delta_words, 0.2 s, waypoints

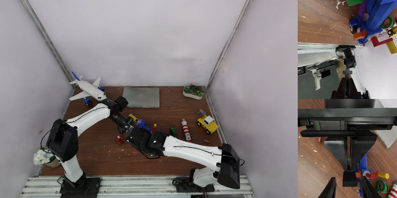R -51 708 321, -29 76 59, 62 -32 71, 40. L -66 735 348, 71 61 -36, 63 -32 71, 7. Camera 896, 0 78 63, 100 -1 0

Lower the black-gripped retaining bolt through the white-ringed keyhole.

R left 3 down 2 away 7 tipaway 0 close 1 L close 7
